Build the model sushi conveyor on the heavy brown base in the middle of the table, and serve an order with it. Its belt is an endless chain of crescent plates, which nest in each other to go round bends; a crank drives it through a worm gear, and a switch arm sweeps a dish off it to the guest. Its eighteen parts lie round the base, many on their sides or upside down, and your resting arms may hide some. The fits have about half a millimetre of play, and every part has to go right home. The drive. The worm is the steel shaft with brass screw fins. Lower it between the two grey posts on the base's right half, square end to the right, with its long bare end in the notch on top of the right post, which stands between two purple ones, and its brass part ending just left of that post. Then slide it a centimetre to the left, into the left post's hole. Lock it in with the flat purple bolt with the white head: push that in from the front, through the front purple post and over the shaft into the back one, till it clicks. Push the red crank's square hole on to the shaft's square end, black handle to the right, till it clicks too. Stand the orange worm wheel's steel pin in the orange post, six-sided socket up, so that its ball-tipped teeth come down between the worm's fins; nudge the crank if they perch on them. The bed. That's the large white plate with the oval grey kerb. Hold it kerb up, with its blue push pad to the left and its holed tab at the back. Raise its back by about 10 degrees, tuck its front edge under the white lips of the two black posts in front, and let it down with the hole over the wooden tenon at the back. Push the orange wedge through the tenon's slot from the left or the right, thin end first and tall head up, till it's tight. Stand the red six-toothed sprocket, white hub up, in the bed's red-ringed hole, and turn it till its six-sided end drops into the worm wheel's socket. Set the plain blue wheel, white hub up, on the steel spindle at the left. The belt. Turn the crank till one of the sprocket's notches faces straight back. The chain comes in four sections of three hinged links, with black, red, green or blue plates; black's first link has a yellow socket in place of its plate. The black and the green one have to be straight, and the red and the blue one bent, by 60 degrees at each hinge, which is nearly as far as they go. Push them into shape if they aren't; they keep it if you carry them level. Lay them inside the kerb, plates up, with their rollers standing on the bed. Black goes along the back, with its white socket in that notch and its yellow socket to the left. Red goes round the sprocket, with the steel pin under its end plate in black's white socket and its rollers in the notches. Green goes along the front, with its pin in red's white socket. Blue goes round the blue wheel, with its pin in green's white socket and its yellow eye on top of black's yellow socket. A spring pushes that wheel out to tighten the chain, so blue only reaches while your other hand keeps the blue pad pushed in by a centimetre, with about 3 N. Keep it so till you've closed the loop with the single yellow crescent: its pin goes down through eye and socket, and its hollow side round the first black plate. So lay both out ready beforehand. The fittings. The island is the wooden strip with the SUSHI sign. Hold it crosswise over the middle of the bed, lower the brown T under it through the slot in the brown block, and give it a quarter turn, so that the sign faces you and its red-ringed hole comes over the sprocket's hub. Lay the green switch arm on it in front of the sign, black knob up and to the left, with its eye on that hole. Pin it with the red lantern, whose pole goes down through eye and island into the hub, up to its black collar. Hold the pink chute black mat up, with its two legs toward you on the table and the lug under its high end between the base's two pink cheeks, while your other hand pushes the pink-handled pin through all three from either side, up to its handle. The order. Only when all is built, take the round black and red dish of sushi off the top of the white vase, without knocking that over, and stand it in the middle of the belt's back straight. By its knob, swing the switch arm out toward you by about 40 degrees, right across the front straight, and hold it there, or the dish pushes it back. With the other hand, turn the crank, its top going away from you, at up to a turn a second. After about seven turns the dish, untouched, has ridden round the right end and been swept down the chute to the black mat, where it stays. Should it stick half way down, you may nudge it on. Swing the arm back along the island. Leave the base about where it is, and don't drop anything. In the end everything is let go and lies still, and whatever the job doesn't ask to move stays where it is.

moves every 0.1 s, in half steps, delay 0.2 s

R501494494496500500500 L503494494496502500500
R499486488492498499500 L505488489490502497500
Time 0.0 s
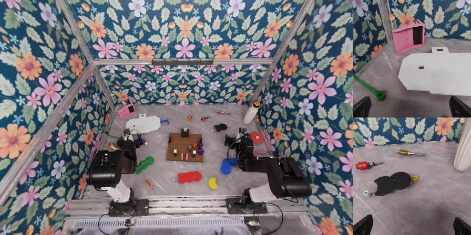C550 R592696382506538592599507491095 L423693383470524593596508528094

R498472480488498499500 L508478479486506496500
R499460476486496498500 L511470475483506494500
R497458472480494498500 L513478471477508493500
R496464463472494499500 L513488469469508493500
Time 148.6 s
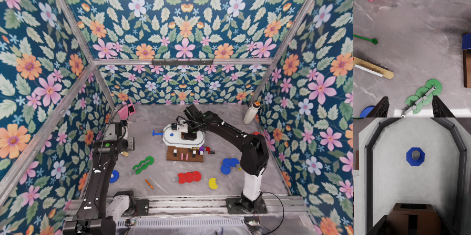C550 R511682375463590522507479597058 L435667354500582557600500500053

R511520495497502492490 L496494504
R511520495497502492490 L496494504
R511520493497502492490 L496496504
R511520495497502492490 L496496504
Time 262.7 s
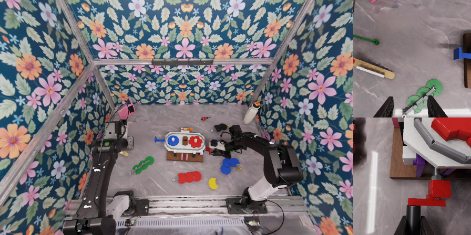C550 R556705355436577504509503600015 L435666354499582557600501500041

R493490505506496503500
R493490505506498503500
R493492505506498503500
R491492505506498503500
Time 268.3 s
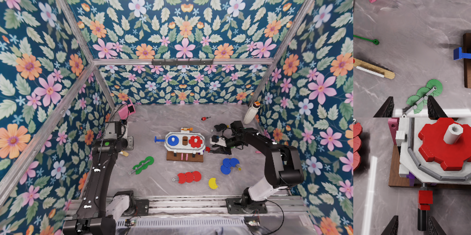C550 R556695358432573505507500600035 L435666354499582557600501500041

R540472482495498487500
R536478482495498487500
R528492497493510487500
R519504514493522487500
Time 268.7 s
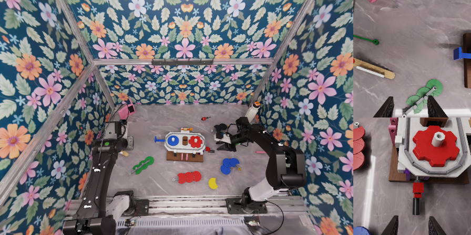C550 R560688359433574506507498600035 L435666354499582557600501500041

R514510542491542489500
R513514568491558487500
R513518588489576489500
R513522602489592489500
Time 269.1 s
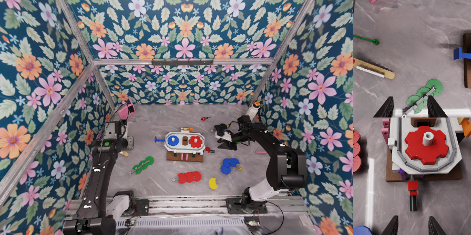C550 R560687363434574513521502598035 L435666354499582557600501500041

R520524611487608489540
R523524617487620489540
R533522622489630491526
R541524623489640491506
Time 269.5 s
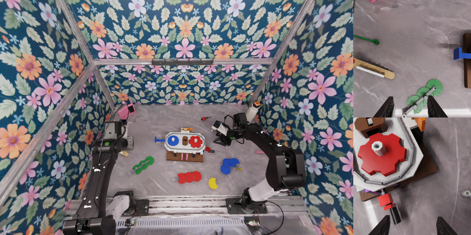C550 R558688376445577532558508581075 L435666354499582557600501500041

R550528618489646491500
R554522615491650489500
R561510603497652490500
R567508590497654488500
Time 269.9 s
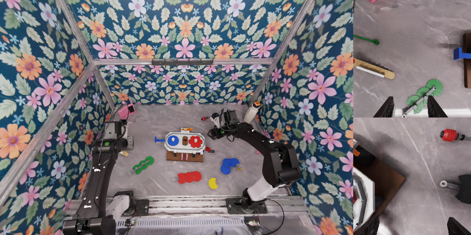C550 R558692390472583547593512535080 L435666354499582557600501500041

R574512562496652485500
R578518543492652485500
R579522517492640483500
R578522500490630481500
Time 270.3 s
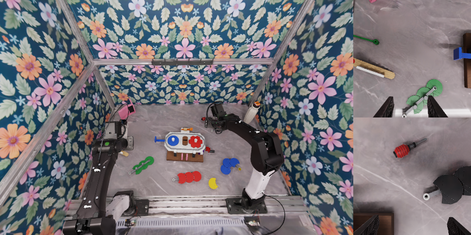C550 R559692404504586550595512470080 L435666354499582557600501500041

R578530484490604479500
R575536480492584477500
R571540480495556475500
R563538491499534476500
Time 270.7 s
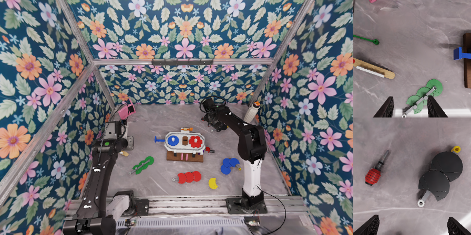C550 R564695406526590535568509427080 L435666354499582557600501500041

R554524500502520478500
R546514503502514478500
R544514503502512478500
R542514503503510476500
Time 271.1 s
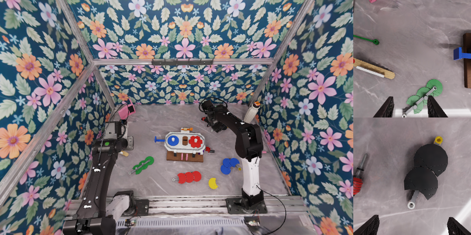C550 R566698404530590531560507420080 L435666354499582557600501500041

R542514503503510476500
R542514503501508476500
R542514503500508478500
R542514503500508478500
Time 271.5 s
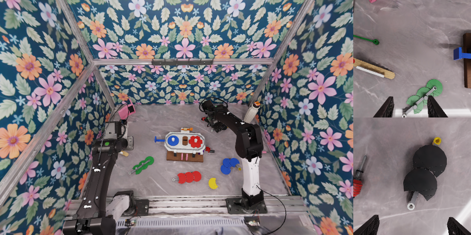C550 R566698404531590531559507420080 L435666354499582557600501500041

R540514502500508478500
R540514502500508478500
R540514502500508478500
R540514502500508478500
R540514502500508478500
R538512502500508478500
R530506501502506482500
R522498500504504486500
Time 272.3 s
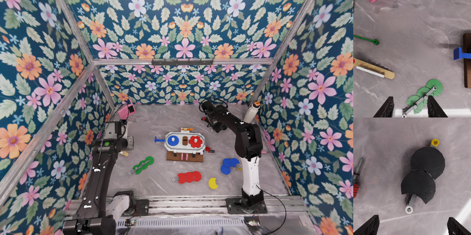C550 R569700405535589529558504419080 L435666354499582557600501500041

R518494502503502488500
R516494500503502490500
R514494500503502490500
R514496500503502490500
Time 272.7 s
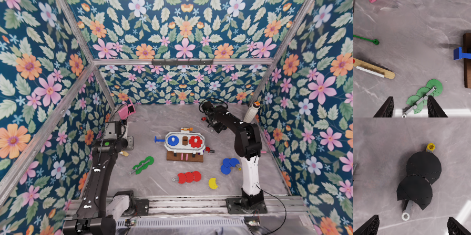C550 R570700405537588529557503418080 L435666354499582557600501500041

R514496500503502490500
R516496500503502490500
R514496500503502490500
R514496500503502492500
R514494500503502492500
R514496500503502492500
R512494499503500492500
R512494499503500492500
R512494499503500492500
R512492501503500492500
R512492501503500492500
R515506506503502492500
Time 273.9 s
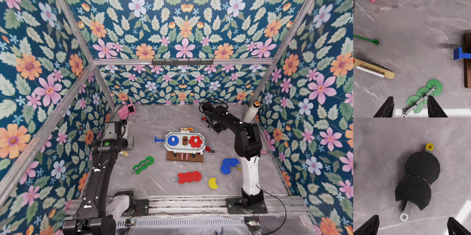C550 R570701405537588529557503418080 L435666354499582557600501500041

R519520510501502492500
R522536517501502492500
R524548519499500492500
R522546517499500492500
R521538514501498492500
R519528514503498492500
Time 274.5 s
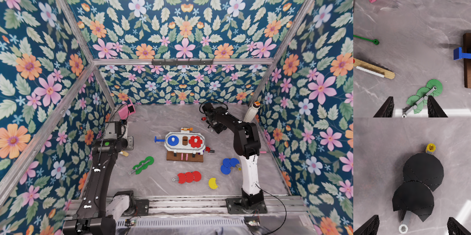C550 R573707407538588527555501417080 L435666354499582557600501500041

R517522512503498492500
R515514510503498492500
R513508507501498492500
R512504503501496492500
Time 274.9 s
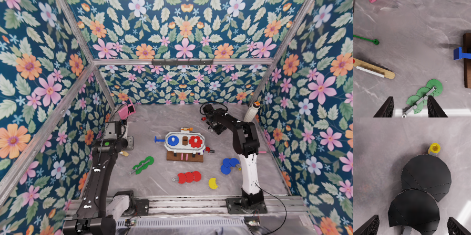C550 R574711408538588527555502416080 L435666354499582557600501500041

R510502503501496492500
R510500503501498492500
R510500501501498494500
R510502501501498494500
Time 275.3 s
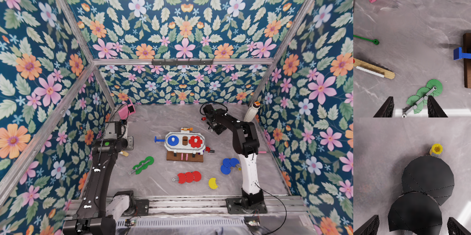C550 R574711408538588527555502417080 L435666354499582557600501500041

R510502501501498492500
R508500501501498492500
R508502499501498492500
R510502499501498492500
R512500499501498492500
R512500501501498492500
R510498501501498494500
R510498501501498494500
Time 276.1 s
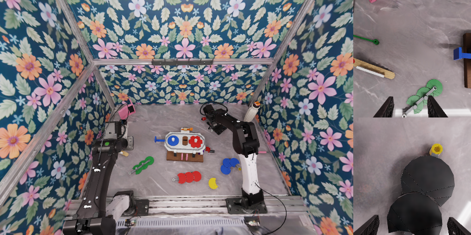C550 R574712408538588527556502417080 L435666354499582557600501500041

R508498501501498494500
R508498501501498494500
R508498501501498494500
R508498501501498494500
R508498501501498494500
R508498501501498494500
R508498501501500494500
R506498501
R506498501
R506498501
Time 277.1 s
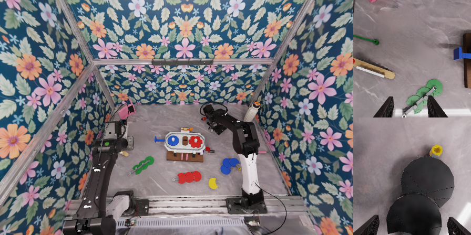C550 R575712408539588528556501417080 L435666354499582557600501500041

R504498500
hold
hold
hold
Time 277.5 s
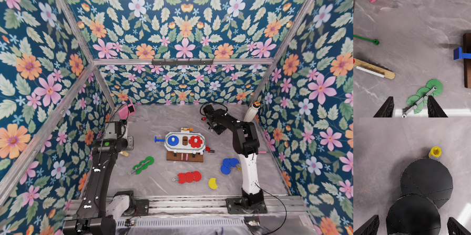C550 R575712408540587528556501417080 L435666354499582557600501500041

hold
R502500500500500498494
R500500500500500500494
R500502500500500500488
R500502500500500500488
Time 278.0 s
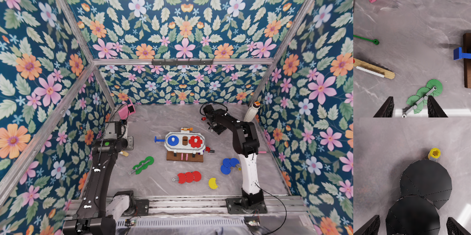C550 R575711408541587528556500417075 L435666354499582557600501500041

R500502500500500500488
R500500500500500500488
R500502500500500500488
R500502500500500500488
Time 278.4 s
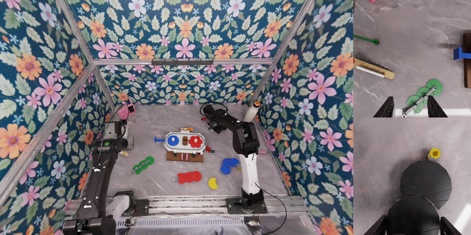C550 R575711408541587528556500417059 L435666354499582557600501500041

R500500500500500500494
R500502500500500500494
R500502500500500500494
R500502500500500500504
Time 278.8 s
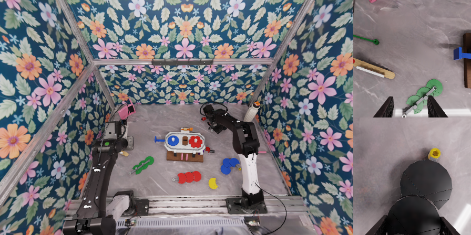C550 R575711408541587528556500417059 L435666354499582557600501500041

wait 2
R500490500
R500476500
R500462500
R500448502
R499442506
R498440504
R489438509504488500500
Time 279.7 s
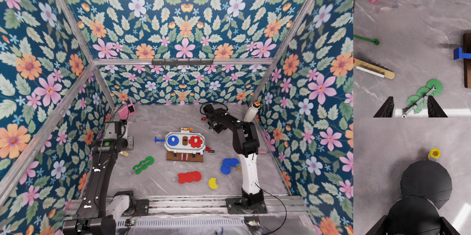C550 R575709408541587527556499417059 L435666354499582557600501500041

R481432512506476503500
R464416520506456503500
R445396524510440505500
R419376525511414507500
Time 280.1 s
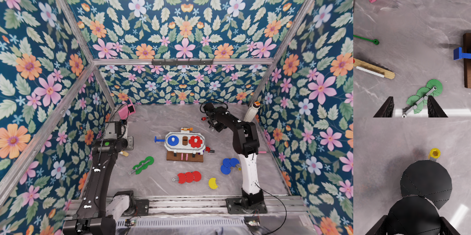C550 R575707408541587526562495422059 L435666354499582557600501500041

R399368525511396509500
R386374516509382511500
R380386509507374509500
R380402497507370509500
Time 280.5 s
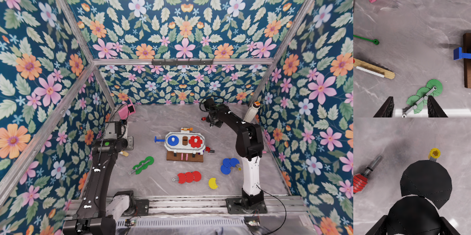C550 R565693411525588541589496454059 L435666354499582557600501500041

R375408488507368509500
R374410476509366511500
R372410470511364513500
R374408458510364515500
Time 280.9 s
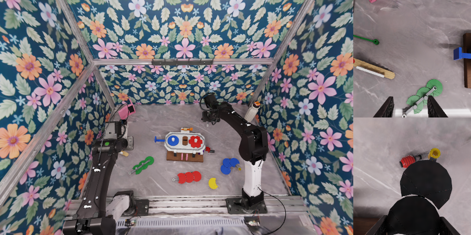C550 R551687409498590543599497512059 L435666354499582557600501500041

R377406448512364517500
R382424435510364517500
R388450421506362515500
R395478410501364512500
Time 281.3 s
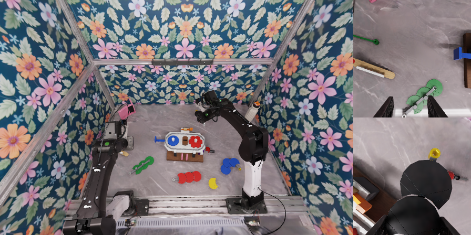C550 R537677404471589535574498567059 L435666354499582557600501500041

R404496401497364510500
R419504395495372511500
R431502392495380513500
R450508406494408515500
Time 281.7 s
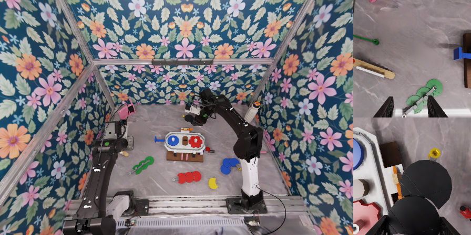C550 R525678395457590511521498598059 L435666354499582557600501500041

R460514425494430515500
R472514447494456515500
R476516463494474515500
R477508475494484515500
